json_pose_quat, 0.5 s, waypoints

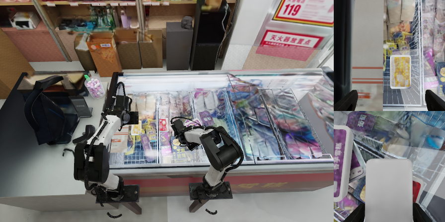R 278 -177 12, 35 -39 -85, -85 -51 -12, 60. L 366 193 130, 50 0 -87, 1 -100 0, 88. Camera -182 -7 991, 57 -2 -82, -3 -100 0
{"right": {"position": [0.278, -0.177, 0.012], "rotation": [0.082, 0.829, -0.490, 0.258], "gripper": 0.060}, "left": {"position": [0.366, 0.193, 0.130], "rotation": [0.000, 0.966, 0.003, 0.259], "gripper": 0.088}}

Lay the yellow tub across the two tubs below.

{"right": {"position": [0.283, -0.173, 0.070], "rotation": [0.053, 0.825, -0.494, 0.271], "gripper": 0.058}, "left": {"position": [0.354, 0.162, 0.146], "rotation": [0.150, 0.960, 0.070, 0.226], "gripper": 0.094}}
